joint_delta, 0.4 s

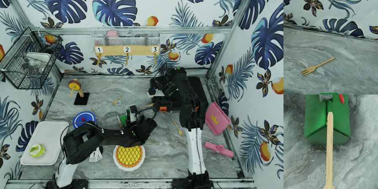R joints 9 141 135 -93 -39 -105, 428 -136 123, -21 63 -75, 94 34 2, 20. L joints -54 121 70 15 -78 -34, 365 4 133, 93 35 -13, 36 -93 0, 31. Camera -127 -58 898, 63 0 -78, -1 -100 0

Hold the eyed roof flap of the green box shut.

R519516523498530503489 L501494497476523478494
